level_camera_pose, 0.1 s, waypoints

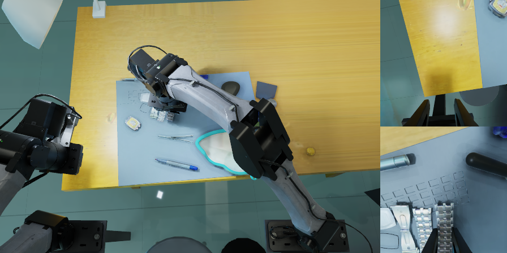R -40 820 354, 5 98 17, 98 -2 -20, 19. L -276 734 174, 2 98 18, 99 0 -12, 33. Camera 839, 1 94 33, 100 -1 0
R490705339505598517598498480019 L431683293502598518599500488033

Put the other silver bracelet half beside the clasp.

R490705339504598518598500481014 L431683294502598517599500488034
